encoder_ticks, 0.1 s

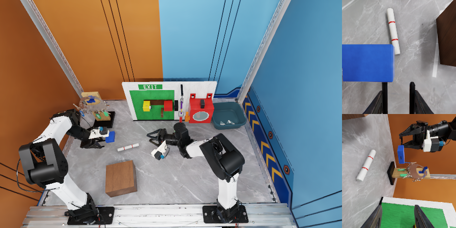R joints 32 109 49 47 -44 -95, 334 48 142, 21 96 -17, 11 15 98, 45. L joints 16 102 79 -70 26 99, 320 318 116, 6 -44 -90, -99 -12 -1, 43. Camera -123 -69 888, 64 0 -77, -1 -100 -1
2412,3291,2610,2581,1546,963,45,2225,3208,2944,1250,2349,3180,43

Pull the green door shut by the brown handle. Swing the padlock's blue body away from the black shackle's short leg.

2373,3200,2541,2490,1613,952,45,2286,3258,2912,1302,2327,3198,36
